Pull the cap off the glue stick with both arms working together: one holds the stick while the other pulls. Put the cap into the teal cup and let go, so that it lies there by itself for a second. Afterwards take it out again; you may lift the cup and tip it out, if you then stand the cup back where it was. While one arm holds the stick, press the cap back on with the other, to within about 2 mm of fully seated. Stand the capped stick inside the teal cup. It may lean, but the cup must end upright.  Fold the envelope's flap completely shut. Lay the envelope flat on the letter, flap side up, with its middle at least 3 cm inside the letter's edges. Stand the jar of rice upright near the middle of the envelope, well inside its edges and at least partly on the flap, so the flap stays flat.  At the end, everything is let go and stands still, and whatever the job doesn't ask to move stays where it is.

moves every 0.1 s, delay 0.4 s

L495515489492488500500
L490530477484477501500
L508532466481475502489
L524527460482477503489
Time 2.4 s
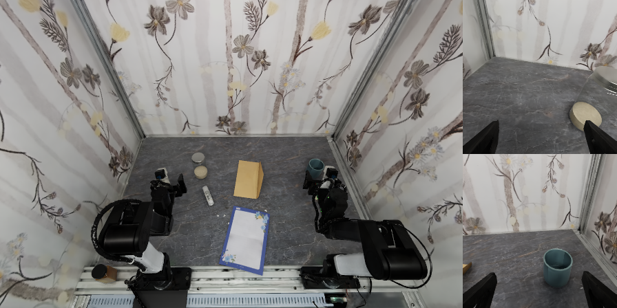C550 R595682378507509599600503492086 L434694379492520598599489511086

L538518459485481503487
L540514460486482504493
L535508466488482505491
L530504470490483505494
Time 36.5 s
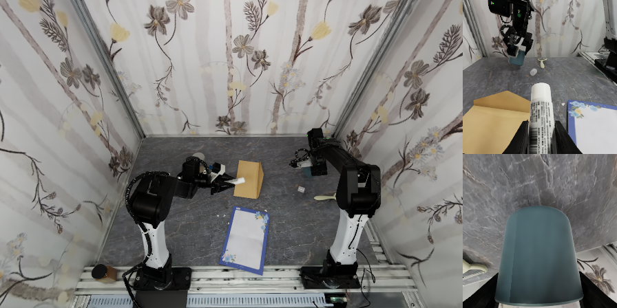C550 R608703400539589523499475597071 L505691370599513501501501400024

R506520499493496489490
R504517495494498491490
R503516492494498493490
R502516492493499494490
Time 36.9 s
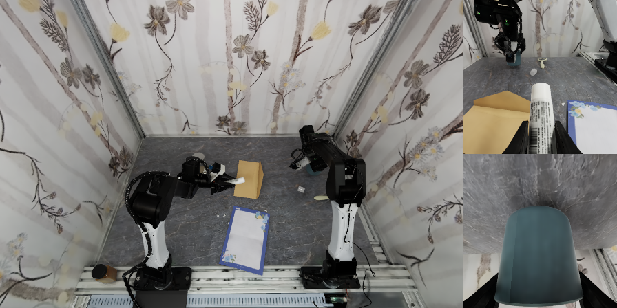C550 R611706406554583517482491598071 L505691370599513501501501400024

R502516491493499495490
R501516491493499496490
R502515491493499496490
R502515491493499497516
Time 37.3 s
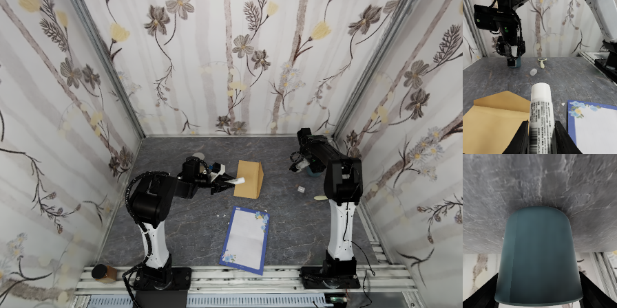C550 R612708407558580517480493598071 L505691370599513501501501400024

R502515491494499497516
R502515491494500497512
R501512493494499497500
R501509494495499497500
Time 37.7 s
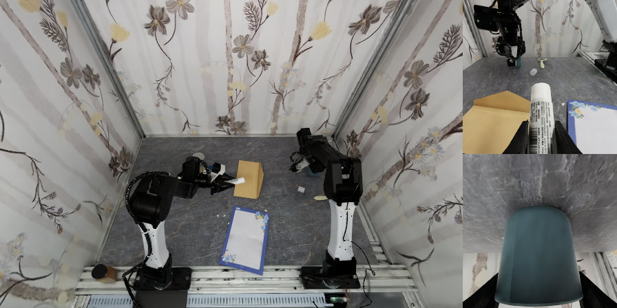C550 R612708407558580517480494598072 L505691370599513501501501400024

R501508494495499497500
R483503476485499510500
R465498458475498522500
R455482465478500534500
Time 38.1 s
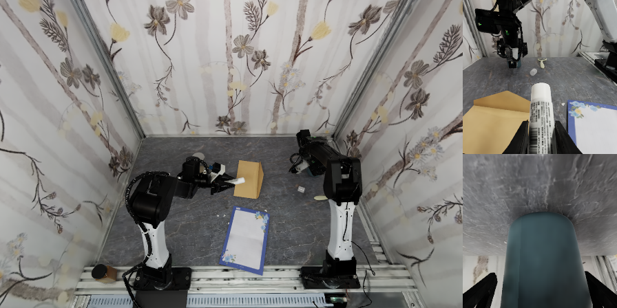C550 R612711406558580516480495598085 L505691370599513501501501400024

R452470477485503539500
R480463508501512544496
R510464530512521547500
R535468536520527549492
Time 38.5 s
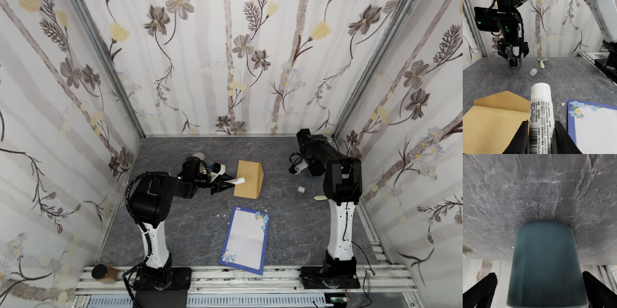C550 R607709403548587510478500598085 L505691370599513501501501400024

R541471533525527550495
R509481493520524552492
R480479466519521554495
R451475447518517554492
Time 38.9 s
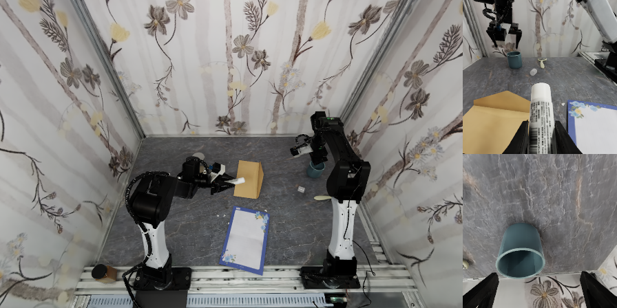C550 R605694412509598519493482598081 L505691370599513501501501400024

R443468454523517551494
R446484458520515545492
R450503455514512540495
R461514468509509530500
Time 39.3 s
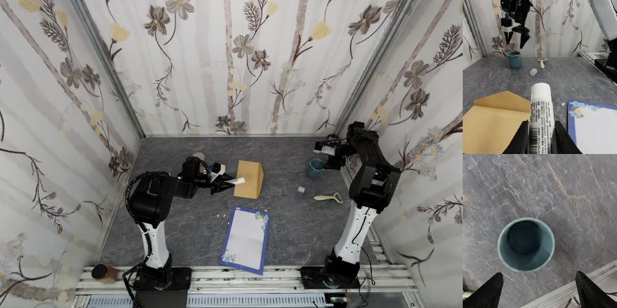C550 R614697402471590531535480591071 L505691370599513501501501400024

R469516479506506522500
R474513493504502514500
R474514497501499510500
R480505501501498507500
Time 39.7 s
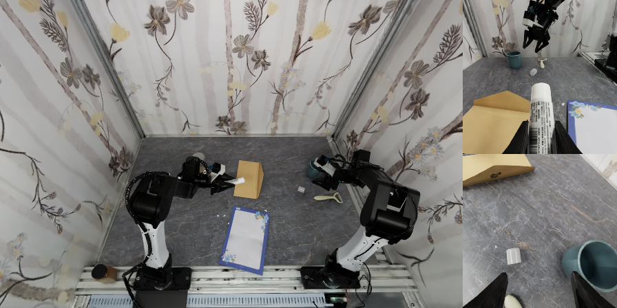C550 R597700381444568547557491581063 L505691370599513501501501400024

R485502501500498505500
R491500501500499505500
R492501499499499504500
R492501498498498504500
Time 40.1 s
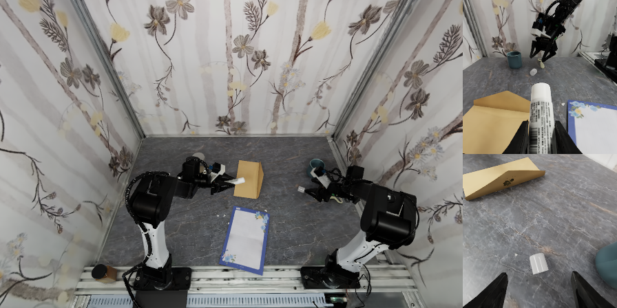C550 R591707375439561551562497578063 L505691370599513501501501400024

R492502497498498504500
R491502497498498504500
R491502497498498504500
R492502497498498504500
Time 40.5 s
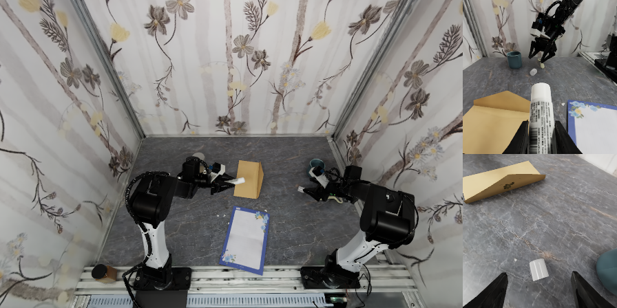C550 R590707376438559552562496578063 L505691370599513501501501400024

R492502497498498504500
R491502497498498504500
R492501497498498504500
R491502497498498504500
R492502497498498504500
R491501497498498504500
R491502497498498504500
R492502497498498504500
R492501497498498504500
R492502497498498504500
R491502497498498504500
R492502497498498504500
R491502497498498504500
R491502497498498504500
R492502497498498504500
R492502497498498504500
R497515481478501494500
R502528465459504483500
R506523469452502470500
R510514476453498462500
R513507482457495457500
R516504482459493453500
R517504482463491450500
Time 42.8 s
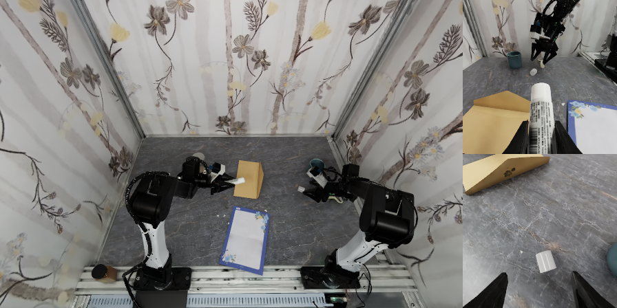C550 R590709374444572541563504578063 L505691370599513501501501400024

R518501484466488448500
R511502491474486451500
R505502500481484454500
R501511502487486465500
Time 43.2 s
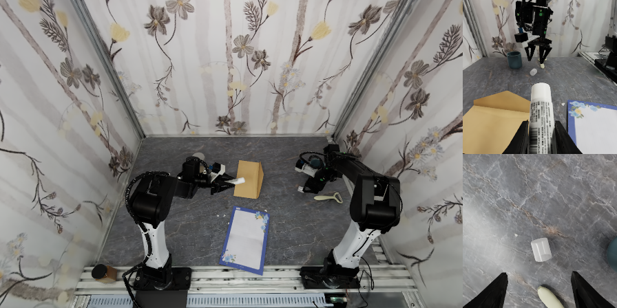C550 R590709377478597511559505581063 L505691370599513501501501400024

R500518503491489473500
R506523496492494482494
R509525492493498488494
R509521491494499491495
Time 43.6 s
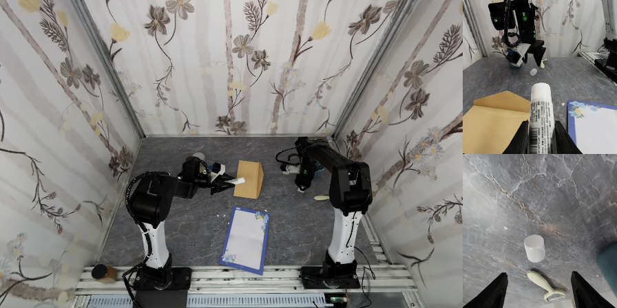C550 R588711380520598492545498589063 L505691370599513501501501400024

R508520488494500493500
R507515487494499494500
R507510488494500495500
R506506490495499495500
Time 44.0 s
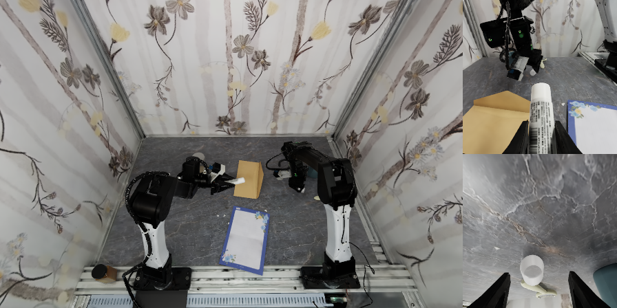C550 R586718381534593489538497592057 L505691370599513501501501400024

R506504491495499495500
R505504490495499495460
R506504490494499495460
R506504489494499495464
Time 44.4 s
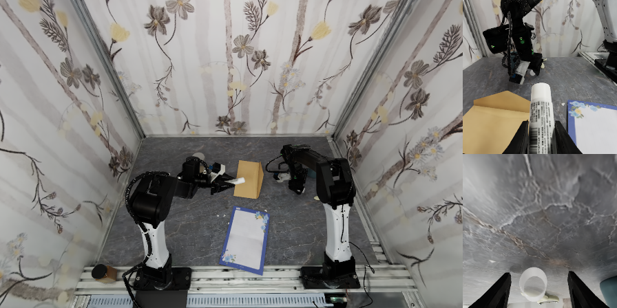C550 R587722380535593488538497592056 L505691370599513501501501400024

R506504489494499495478
R505504489494499495478
R505504489494499495478
R505504489494499495490
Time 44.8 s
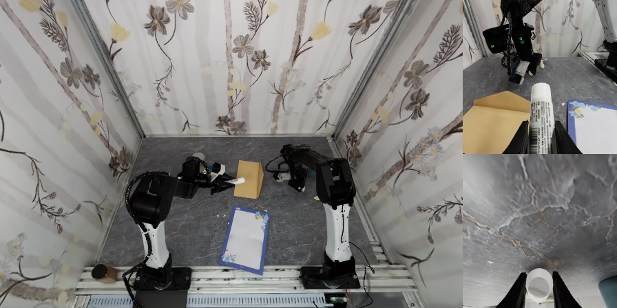C550 R587722381535593489538497592024 L505691370599513501501501400024

R506504489494499495490
R505498505498479495490
R503491520502459495490
R501491518501443495490
R497491514501434495490
R496490507502438494490
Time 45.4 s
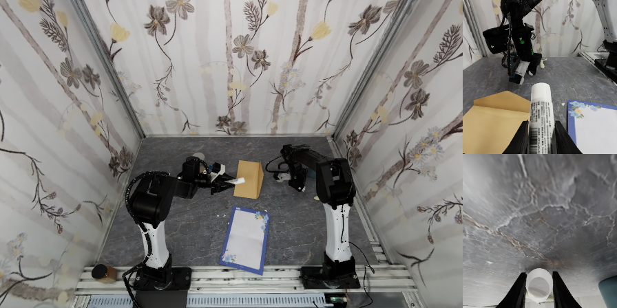C550 R587722381536593489537497593024 L505691370599513501501501400024

R497490503502443494490
R500495500501458495490
R502501497500470496490
R501501500500482497490
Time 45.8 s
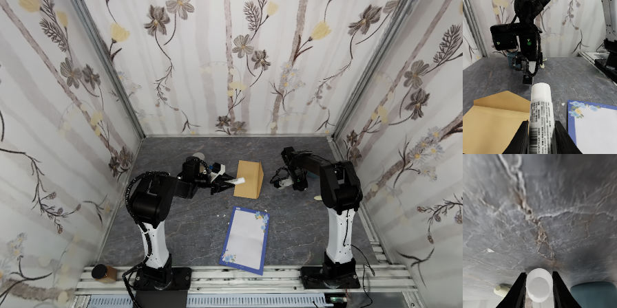C550 R588722381539592509483498599023 L505691370599513501501501400024

R500501500500489498490
R499501499499493498520
R500501498499496499520
R500501497499497499518
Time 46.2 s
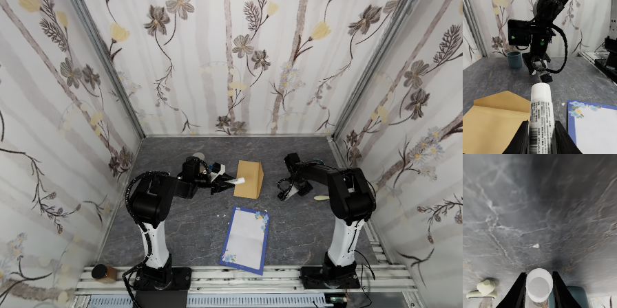C550 R589722379536591521453498588023 L505691370599513501501501400024

hold
R499499498
R500499498
R500499498
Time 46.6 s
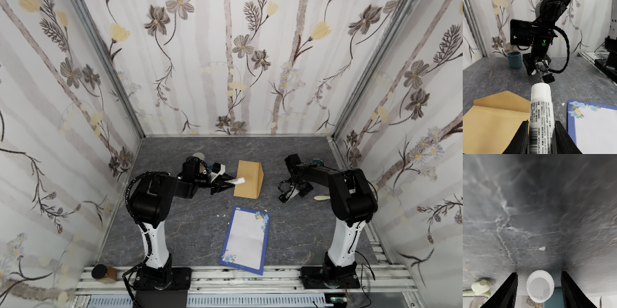C550 R589722380536591523448499585042 L505691370599513501501501400024

R500499498
R501483495501507500500
R502467492504515500500
R501462495511527502500
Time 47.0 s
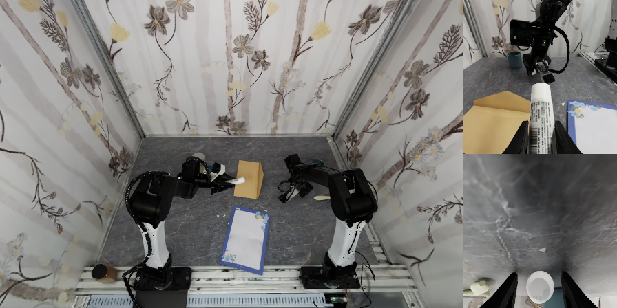C550 R589723380535591523447499585042 L505691370599513501501501400024

R498461500519537502500
R497470501525545503500
R498480499527550503500
R500483499529552504500
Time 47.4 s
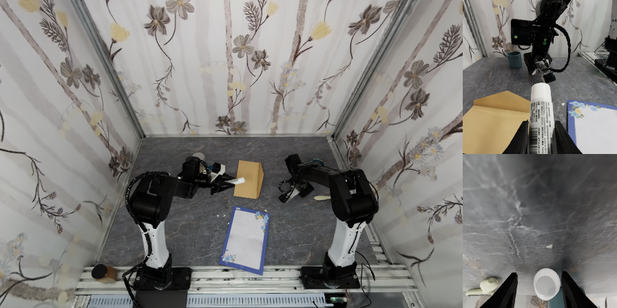C550 R589720378536591521453498588042 L505691370599513501501501400024

R500482501532553504500
R500482502535553505505
R499482502537553505505
R499482503539552506500
